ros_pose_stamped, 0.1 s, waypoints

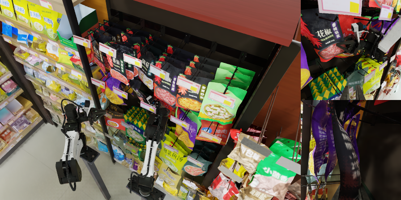R 437 43 1196, 30 94 15, 91 -33 23, 18. L 196 178 1243, 75 -66 -1, -66 -75 10, 9. Camera -302 -446 2273, 54 33 -77, 52 -85 0
right_pose: {position: {x: 0.4372, y: 0.0429, z: 1.1957}, orientation: {x: -0.477, y: -0.442, z: -0.662, w: 0.372}}
right_gripper: {position: 0.0183}
left_pose: {position: {x: 0.1959, y: 0.1780, z: 1.2429}, orientation: {x: 0.677, y: -0.220, z: 0.644, w: 0.280}}
left_gripper: {position: 0.0092}

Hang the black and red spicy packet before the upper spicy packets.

right_pose: {position: {x: 0.4361, y: 0.0630, z: 1.1742}, orientation: {x: -0.525, y: -0.445, z: -0.600, w: 0.409}}
right_gripper: {position: 0.0019}
left_pose: {position: {x: 0.1961, y: 0.1790, z: 1.2421}, orientation: {x: 0.676, y: -0.222, z: 0.643, w: 0.282}}
left_gripper: {position: 0.0100}
